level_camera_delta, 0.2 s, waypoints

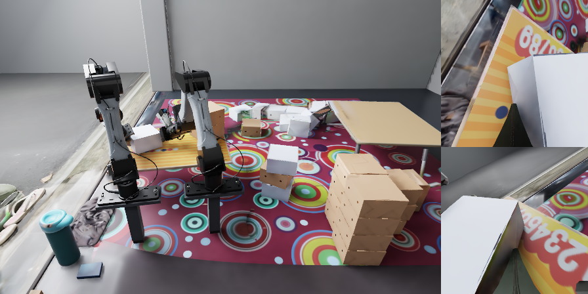R -297 601 1150, -78 48 41, 56 22 80, 0. L -417 596 1072, 12 85 52, 84 -36 40, 0. Camera 822, 0 50 87, 100 0 0

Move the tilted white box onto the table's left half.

R506476517506499501500 L493478501504500501500
